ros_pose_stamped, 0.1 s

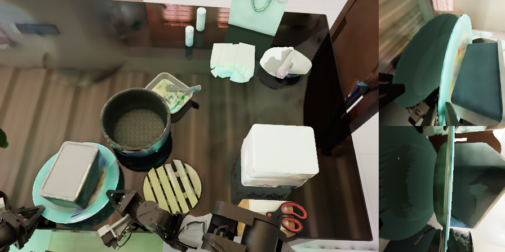R 200 222 53, 46 86 -23, 14 19 97, 7. L 151 417 39, 72 -50 -48, 46 -17 87, 12. Camera 7 13 903, 44 0 -90, 3 -100 2
right_pose: {position: {x: 0.2005, y: 0.2221, z: 0.0533}, orientation: {x: 0.206, y: 0.758, z: 0.603, w: 0.140}}
right_gripper: {position: 0.0073}
left_pose: {position: {x: 0.1509, y: 0.4165, z: 0.0395}, orientation: {x: 0.737, y: 0.444, z: 0.207, w: 0.465}}
left_gripper: {position: 0.0124}

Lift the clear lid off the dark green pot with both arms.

right_pose: {position: {x: 0.2005, y: 0.2181, z: 0.0500}, orientation: {x: 0.194, y: 0.758, z: 0.601, w: 0.162}}
right_gripper: {position: 0.0000}
left_pose: {position: {x: 0.1510, y: 0.4128, z: 0.0319}, orientation: {x: 0.729, y: 0.450, z: 0.202, w: 0.474}}
left_gripper: {position: 0.0063}
